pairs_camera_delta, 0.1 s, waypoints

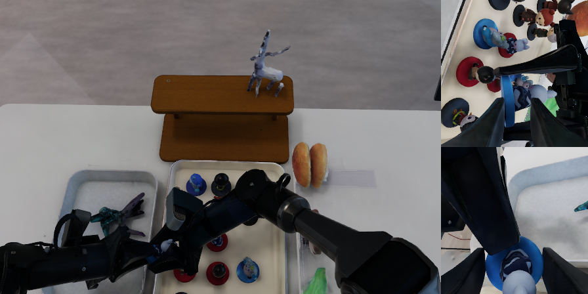R -112 190 776, -80 53 28, -10 -58 81, 44. L -132 184 756, 76 4 65, 49 -70 -53, 20. Camera 866, -4 -53 -85

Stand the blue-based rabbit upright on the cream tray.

R: position x=+6 y=+1 z=+1 rotation rx=+0.2 ry=+0.0 rz=+0.4 grip=-44 | L: position x=-31 y=-1 z=-21 rotation rx=+0.2 ry=+0.0 rz=-0.4 grip=+1
